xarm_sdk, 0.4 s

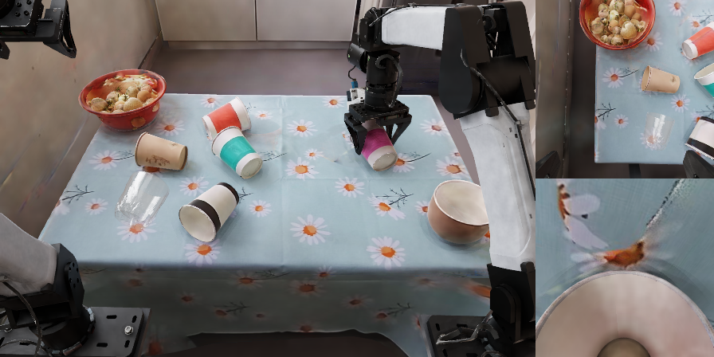R 403 -191 31, -18 -6 -98, 30 -95 0, 72. L 273 356 307, 47 1 -88, 2 -100 0, 95. Camera -223 9 548, 71 3 -70, 3 -100 -1
right.set_servo_cartesian([403.3, -191.2, 31.4, -179.9, 10.9, 17.6])
right.set_gripper_position(644)
left.set_servo_cartesian([273.3, 355.9, 307.2, -179.8, -28.2, 1.1])
left.set_gripper_position(850)

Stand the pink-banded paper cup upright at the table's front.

right.set_servo_cartesian([401.8, -187.6, 54.5, -179.5, 9.8, 18.0])
right.set_gripper_position(608)
